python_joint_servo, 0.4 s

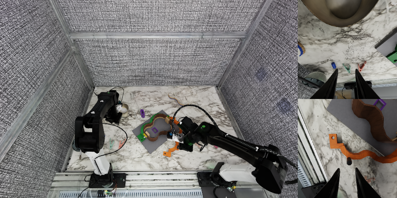R joints 43 74 50 -53 -8 -31, 163 -116 97, 7 25 -97, 96 -26 0, 33. L joints -3 104 82 -72 -2 12, 317 296 102, -7 4 -100, -27 -96 -2, 39. Camera -127 75 880, 64 -1 -77, -1 -100 0
right.servo_j([0.758, 1.288, 0.879, -0.931, -0.138, -0.537])
right.gripper.move(0.033)
left.servo_j([-0.048, 1.818, 1.435, -1.254, -0.039, 0.217])
left.gripper.move(0.039)

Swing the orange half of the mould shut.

right.gripper.move(0.034)
left.servo_j([0.101, 1.871, 1.403, -1.318, -0.078, 0.294])
left.gripper.move(0.040)
